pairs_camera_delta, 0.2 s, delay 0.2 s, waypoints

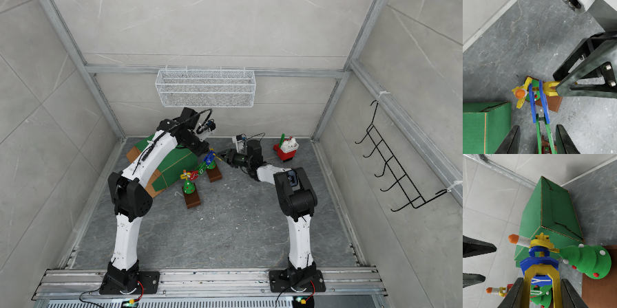R -57 9 949, -92 -16 37, 30 34 89, 35. L -118 -20 894, 36 27 90, 69 57 -45, 37. Camera 876, 2 -65 -76

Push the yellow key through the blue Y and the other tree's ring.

R: position x=+0 y=+0 z=-1 rotation rx=-10.1 ry=-8.7 rz=+5.8 grip=-35 | L: position x=-2 y=+5 z=+0 rotation rx=-0.7 ry=+0.2 rz=+0.1 grip=-1
